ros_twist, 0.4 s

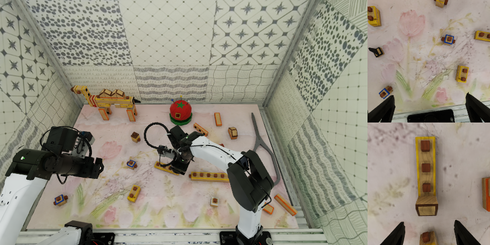R 290 -44 70, 10 24 -97, 94 -35 1, 63. L 209 276 231, 40 -5 -92, -15 -99 -1, 91. Camera -107 -68 869, 63 0 -77, -1 -100 0

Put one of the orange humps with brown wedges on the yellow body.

right_twist: {linear: {x: 0.002, y: 0.018, z: -0.064}, angular: {x: 0.00, y: 0.00, z: 0.00}}
right_gripper: {position: 0.062}
left_twist: {linear: {x: -0.004, y: -0.038, z: -0.009}, angular: {x: 0.16, y: -0.16, z: -0.19}}
left_gripper: {position: 0.091}
